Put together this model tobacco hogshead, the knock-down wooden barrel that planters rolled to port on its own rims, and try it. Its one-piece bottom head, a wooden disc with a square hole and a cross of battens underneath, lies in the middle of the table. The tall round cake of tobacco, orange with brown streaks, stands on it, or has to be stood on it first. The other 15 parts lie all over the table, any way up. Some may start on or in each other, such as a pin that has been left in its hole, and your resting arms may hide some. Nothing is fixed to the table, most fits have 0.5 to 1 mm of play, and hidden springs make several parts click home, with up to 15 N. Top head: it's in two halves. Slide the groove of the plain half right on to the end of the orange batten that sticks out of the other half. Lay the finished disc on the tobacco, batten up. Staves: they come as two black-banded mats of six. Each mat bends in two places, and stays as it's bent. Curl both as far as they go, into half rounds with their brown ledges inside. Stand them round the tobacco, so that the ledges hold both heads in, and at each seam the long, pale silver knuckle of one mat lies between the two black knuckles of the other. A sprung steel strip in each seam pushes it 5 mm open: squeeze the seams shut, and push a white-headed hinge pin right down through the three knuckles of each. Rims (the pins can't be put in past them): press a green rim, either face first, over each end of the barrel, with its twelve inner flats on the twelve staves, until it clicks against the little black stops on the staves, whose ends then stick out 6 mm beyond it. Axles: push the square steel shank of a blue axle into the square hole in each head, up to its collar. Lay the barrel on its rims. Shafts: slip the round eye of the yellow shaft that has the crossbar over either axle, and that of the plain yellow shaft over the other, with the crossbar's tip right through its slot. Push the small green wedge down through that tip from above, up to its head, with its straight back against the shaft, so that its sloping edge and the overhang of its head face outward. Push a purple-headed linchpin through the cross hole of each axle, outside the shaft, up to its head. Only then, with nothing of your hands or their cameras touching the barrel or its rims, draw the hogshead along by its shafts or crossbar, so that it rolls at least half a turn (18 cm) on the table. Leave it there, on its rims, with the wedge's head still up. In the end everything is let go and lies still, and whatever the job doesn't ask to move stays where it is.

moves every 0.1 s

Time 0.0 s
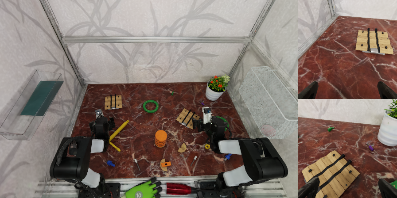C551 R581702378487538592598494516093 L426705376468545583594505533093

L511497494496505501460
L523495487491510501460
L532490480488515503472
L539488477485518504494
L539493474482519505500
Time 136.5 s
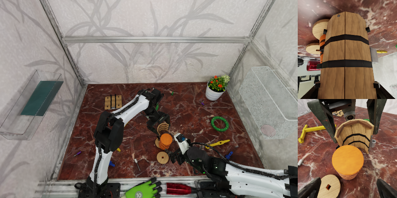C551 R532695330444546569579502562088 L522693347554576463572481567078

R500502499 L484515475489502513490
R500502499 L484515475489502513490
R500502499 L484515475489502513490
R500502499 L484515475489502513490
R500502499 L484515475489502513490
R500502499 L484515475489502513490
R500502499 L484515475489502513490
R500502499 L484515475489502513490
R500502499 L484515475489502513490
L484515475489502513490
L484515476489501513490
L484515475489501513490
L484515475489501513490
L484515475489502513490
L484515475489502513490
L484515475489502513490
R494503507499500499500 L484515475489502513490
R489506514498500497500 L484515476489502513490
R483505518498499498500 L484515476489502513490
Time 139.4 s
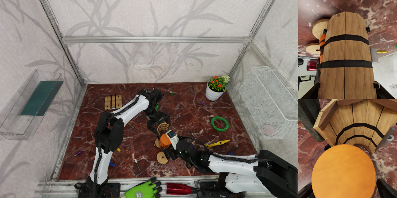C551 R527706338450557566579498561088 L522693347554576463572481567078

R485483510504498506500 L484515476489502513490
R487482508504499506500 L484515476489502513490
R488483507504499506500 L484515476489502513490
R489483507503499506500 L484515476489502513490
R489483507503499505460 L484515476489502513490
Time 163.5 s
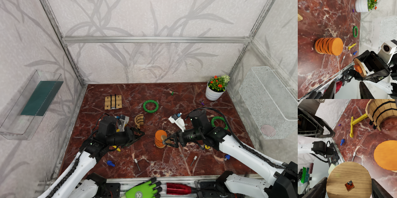C551 R521677328411546502539572557066 L494674332583545532547412501037

R495467504485503525500 L510465498541502488500
R495466505486504525500 L511463498540501487500
R495463506487504525500 L513461498540500486500
R496462506487504525500 L515458499540499484500
R497462507488504524500 L516456503540498483500
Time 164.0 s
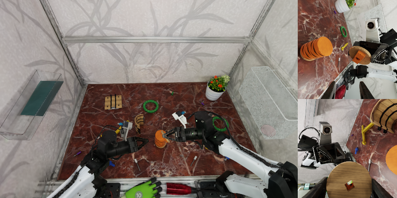C551 R519672331403524504524590535066 L499675326590526535537411471037

R498463507490503522500 L514454507538497482500
R499467506493502519500 L511450510535496482500
R499472505495502515500 L508450511530495484500
R500477503497501513500 L507452510526495486500
R500480502498501511500 L506454509524495487500
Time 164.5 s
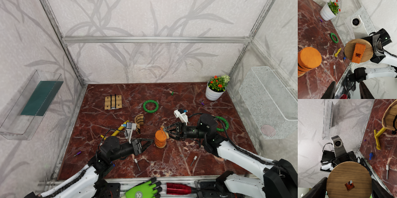C551 R518665333401507508509597522066 L505672327593510536528416454037

R500483503498501510500 L505459509521495488500
R501484503498502509500 L505462508520495488500
R501485502499502508500 L503462507519495489500
R501487502501502506500 L501463506518495489500
R501489502502501505500 L498463505516495490500
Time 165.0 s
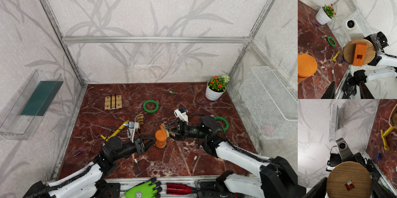C551 R518662333400500508501599516066 L508670328593505537525418448037

R501492502503501503500 L497465505515495491500
R502494502503501502500 L496468504514496492500
R502495501503501502500 L496469504513496492500
R502495501503501502500 L496469503513496492500
R501496501503501501500 L497471503512496493500
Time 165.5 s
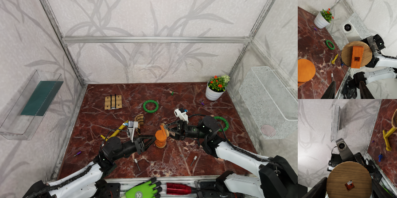C551 R518661333400498508500599517066 L508667329592501539524420445037

R501496501 L497475502510497494500
R501497501 L498481501507498495500
R501498501 L499487500504499496500
R501498500 L500492500502500498500
R501498500 L501496499
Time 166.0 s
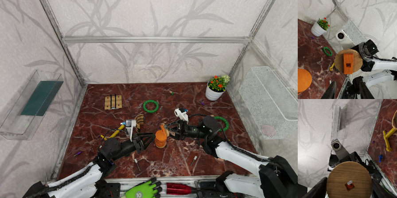C551 R518661334400498509499598517066 L507662329591493541522424439037

R501498500 L501498500
hold
hold
hold
hold
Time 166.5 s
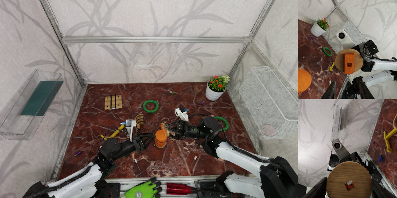C551 R518660333400497509499598519066 L507662329591493541522424439037

hold
hold
hold
L500503500
L500503500
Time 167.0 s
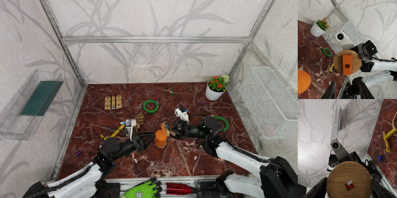C551 R518660334400498509500598518066 L507661329591493541521424439037

L500502500
hold
hold
hold
hold
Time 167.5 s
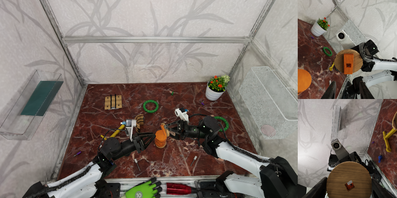C551 R518660334400498509500598518066 L507662329591494541522424439037

hold
L509499502
L516499504501500501500
L520498506
L517496508503498500500
L509496507504497500500
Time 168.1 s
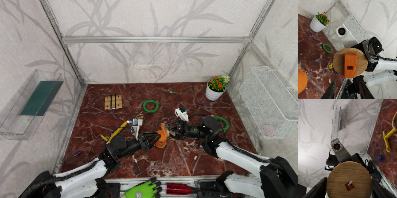C551 R518660334400498509500598518066 L514664330592498539523423441037

L506491507505497498500
L506491507504497498500
L508494507504498498500
L507495506503498499500
L507495506503498498500
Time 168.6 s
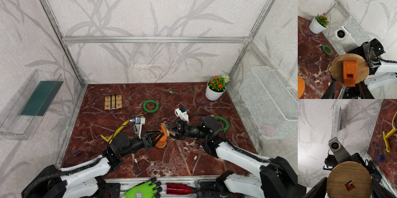C551 R518660334400498509500598518066 L517663332592497539523423440037

L507494505503498498500
L505495505503498498500
L502495504503498498500
L500494503503498498500
L500495502503498499500
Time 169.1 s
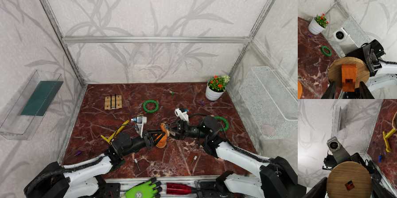C551 R518660334400498509500598518066 L518662333592497539523423440037

L500496502503498499500
L500497502503498499495
L500497502502499499495
L500498502502499499490
L500500501501500500490
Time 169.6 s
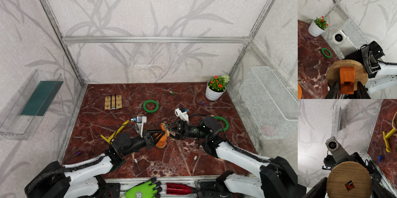C551 R518660334400498509500598518066 L518661333591495540523425438027

L500500500501500500490
L500501500500500500490
L500501500500500500490
L500501500499500500490
L500501500499500500495
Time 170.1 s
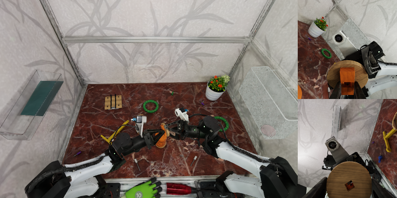C551 R518660334400498509500598518066 L518661333591495541523425438020

L500501500499500500495
L500501500499500500495
L500501500500500500505
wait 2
R499499500500500500514
R499500500500500500512
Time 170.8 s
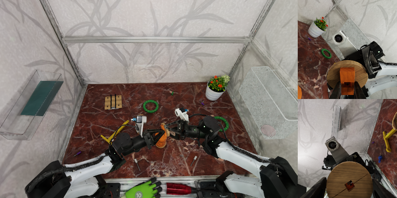C551 R518660334400498509500598518073 L518661333591494541523425438020

R499500500500500500508
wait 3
R508500500
R517500501
R530501498 L499492500498500502500
R538505493 L499483501497499504500
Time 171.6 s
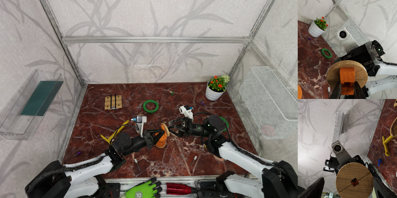C551 R525657337401495514499597522077 L518661333591495541524425438020

R536515489499497491500 L500482506493497510500
R530523488498496482500 L500486511489496515500
R525527490499496476500 L501507511485495521500
R525527493500497474500 L500527510482495525500
R527535491498497472500 L499538507480495527500
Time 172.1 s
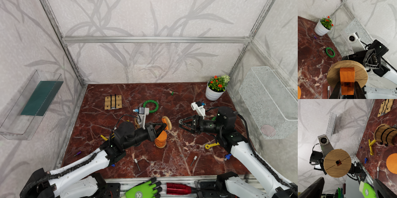C551 R537656339403513519519593530077 L519653337589511544536423448020

R529541488497498471500 L498538507480495527500
R530541487497498471500 L498536506481495527500
R531539487497499471500 L496534505482495526500
R530535487498499471500 L494533503482495526500
R530532488499499471500 L493533502482495526500
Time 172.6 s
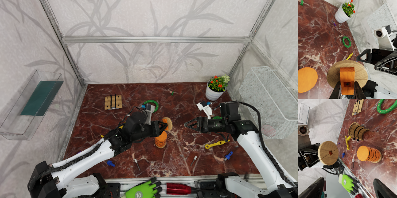C551 R548664340414544524550580533077 L521662341579543544559427466020

R531529489500499472500 L492532501482495525500
R532527491500500472500 L491531500482495525500
R532526492499501473500 L490531499482495525500
R532524493500501473500 L489530498482494525500
R532523494500501473500 L488530497481494525500
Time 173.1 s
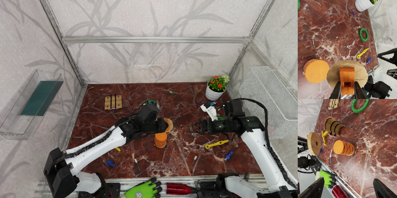C551 R559670340434569530575556536077 L522669344562569537578440481020

R532522494501501473500 L486530496481494526500
R532520495501502473500 L485529495481493526500
R532518495502502473500 L483529493481493526500
R533517496502502473500 L481529491481493526500
R532516496503501473500 L480529490480493527500
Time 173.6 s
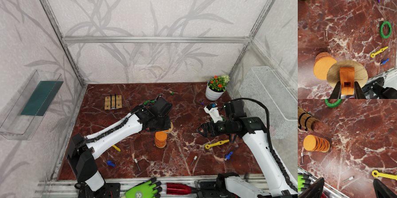C551 R571675341461584538590526535077 L523677346541587527591458496020

R532516497502502473500 L479528489480493527500
R531517496502502475500 L478526487481494527500
R524517495500501481500 L476521485484495522500
R515516494498500488500 L475520484483495523500
R507515494496499493500 L475518484483494524500
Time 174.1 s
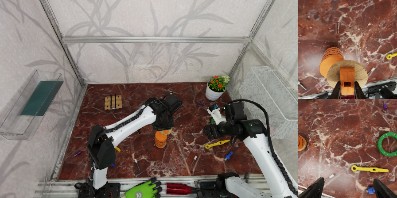C551 R580676342484588545594501533077 L522683347522597514597477505020

R502514495496499497500 L478516486485495521500
R499513494495499498500 L475518483487496519500
R498513494495498499500 L474515482490497516500
R498513494495498500500 L477512484492497513500
R498512494495499500500 L481512487493497511500
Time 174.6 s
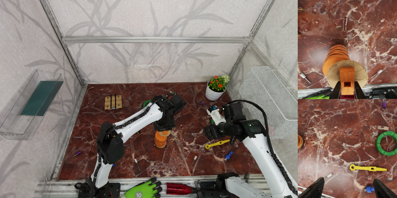C551 R581678341486589544594499534077 L521687346512599507599488509020

R499509496497499500500 L481514488492497511500
R498504497 L481516488492498512500
R499502498 L481515488492498511500
L481511488493498510500
L481508487494498510500
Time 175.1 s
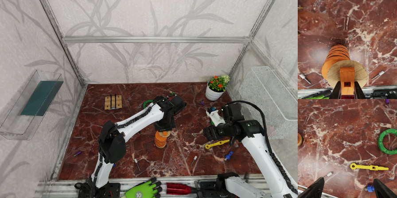C551 R581680341486590542594499534077 L521689346510599506599490509020

L481508487494498510500
L481508488494498510500
L481508487494498510500
L482507488494499509500
L485506489494499508500
L488506491495499506500
